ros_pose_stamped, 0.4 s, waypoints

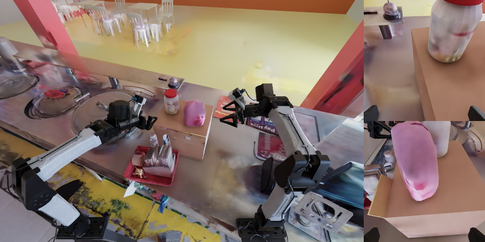R 402 -256 329, 27 87 -41, 94 -33 -9, 95. L 432 116 294, 76 -47 -45, -52 -86 3, 95. Camera -108 -70 836, 68 2 -74, 0 -100 -2
right_pose: {position: {x: 0.4021, y: -0.2559, z: 0.3292}, orientation: {x: -0.701, y: -0.464, z: -0.419, w: 0.344}}
right_gripper: {position: 0.0946}
left_pose: {position: {x: 0.4316, y: 0.1160, z: 0.2938}, orientation: {x: 0.824, y: -0.220, z: 0.500, w: 0.153}}
left_gripper: {position: 0.0946}

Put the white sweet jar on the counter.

right_pose: {position: {x: 0.4222, y: -0.2141, z: 0.3423}, orientation: {x: -0.589, y: -0.541, z: -0.438, w: 0.410}}
left_pose: {position: {x: 0.4676, y: 0.0486, z: 0.3167}, orientation: {x: 0.756, y: -0.251, z: 0.575, w: 0.189}}
